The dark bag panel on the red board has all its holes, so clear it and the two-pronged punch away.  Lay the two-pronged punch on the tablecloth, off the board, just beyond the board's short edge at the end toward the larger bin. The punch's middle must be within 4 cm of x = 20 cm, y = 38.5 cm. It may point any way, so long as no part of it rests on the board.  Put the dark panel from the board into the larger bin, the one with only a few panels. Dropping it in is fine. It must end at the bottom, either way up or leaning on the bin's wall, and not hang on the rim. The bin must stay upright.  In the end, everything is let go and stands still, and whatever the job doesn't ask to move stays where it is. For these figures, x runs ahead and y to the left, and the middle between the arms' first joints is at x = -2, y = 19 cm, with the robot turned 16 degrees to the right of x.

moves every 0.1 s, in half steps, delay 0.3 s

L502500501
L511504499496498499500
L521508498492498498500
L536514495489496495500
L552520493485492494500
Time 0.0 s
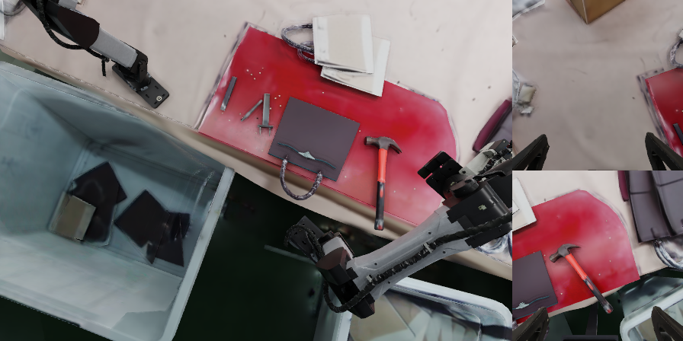C581 R603679275530588536574502433093 L449678424535586538573500432093

L563522490481488493500
L576526487479486492500
L585530484477482492500
L593530478477478492500
L600532469475474491500
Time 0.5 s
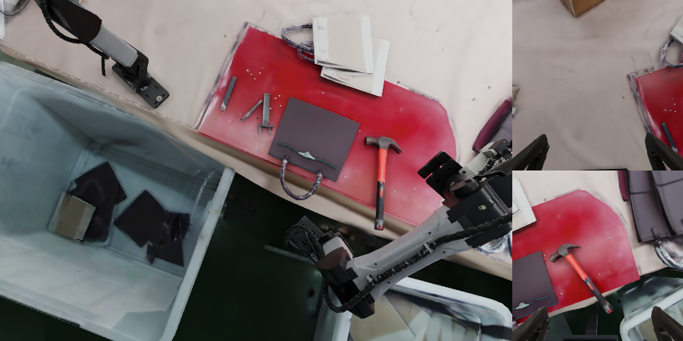C581 R603679275530588536574502433093 L458683421535589528574492433093

L606536460475472493500
L609542449474470495500
L610546437473468499500
L607550426475466501500
L604554414476462504500
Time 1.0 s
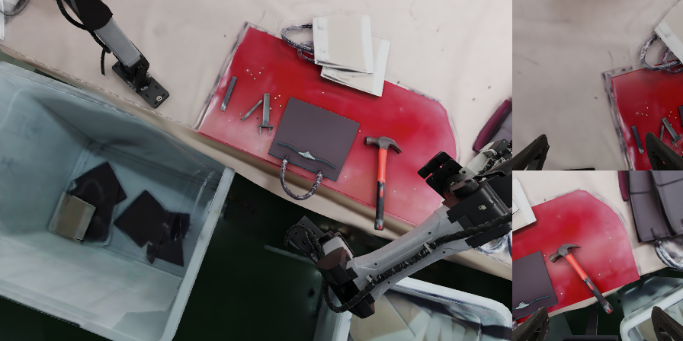C581 R603679275530588536574502433093 L478693412533593514579481441093

L597558404478462506500
L591562394479460509500
L582564388482460512500
L572566381484460514500
L558568377488460515500
